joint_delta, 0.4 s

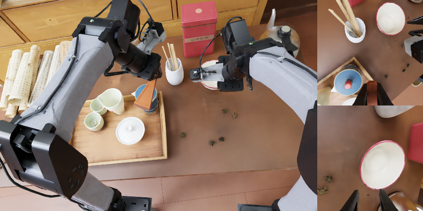R joints 17 103 78 -41 -3 -77, 399 -92 103, 35 17 -92, 93 4 36, 33. L joints -12 97 93 -66 18 10, 361 103 201, 23 -35 -91, -45 -87 22, 15. Camera 5 -4 714, 44 16 -89, 7 -99 -15

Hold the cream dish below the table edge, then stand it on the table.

R502507515459483498501 L506492493514502506485
